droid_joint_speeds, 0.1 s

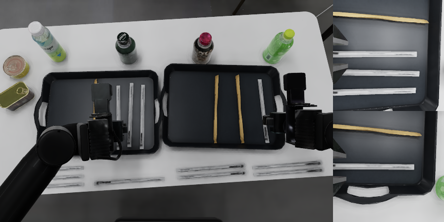R joints -42 -49 51 -79 -96 56 -37, 494 -318 65, 31 1 -95, 3 -100 0, 29. L joints -32 31 -43 -87 103 50 68, 467 166 64, 31 1 -95, 6 -100 0, 29. Camera 300 3 869, 26 1 -96, 0 -100 -1

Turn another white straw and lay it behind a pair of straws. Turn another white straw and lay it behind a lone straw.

[-0.13, 0.13, 0.09, 0.25, 0.09, -0.01, 0.11, 0.72, -0.12, -0.07, -0.07, 0.23, -0.08, 0.00, -0.13, 0.72]
